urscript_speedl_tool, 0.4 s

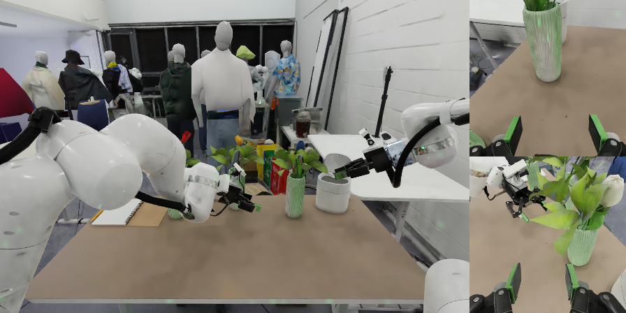R 356 364 838, -86 45 25, 34 13 93, 59. L 76 508 893, 83 47 29, 33 1 -95, 83. Camera 606, 0 33 94, 100 1 0

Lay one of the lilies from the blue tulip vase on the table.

speedl(in_tool([0.023, 0.036, -0.053, -0.24, 0.28, 0.25]), a=5) # right
rq_move(73) # right
speedl(in_tool([0.049, 0.004, 0.139, 0.19, 0.23, -0.12]), a=5) # left
rq_move(1) # left
